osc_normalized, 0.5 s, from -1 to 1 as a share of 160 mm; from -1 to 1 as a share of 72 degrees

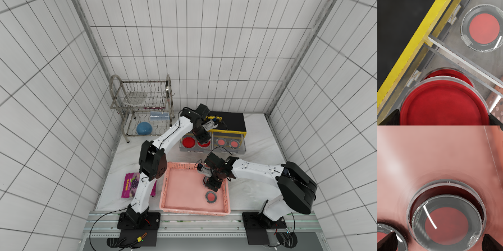R 183 -66 39, 8 19 -98, 89 -46 -2, 77. L 388 -20 170, 20 -34 -92, -88 -47 -2, 81. Camera -124 68 886, 64 0 -77, 0 -100 0

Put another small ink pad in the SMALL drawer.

[-0.003, 0.002, -0.051, 0.002, -0.005, 0.003, -0.67, 0.013, -0.023, -0.093, 0.010, 0.017, -0.006, -0.54]
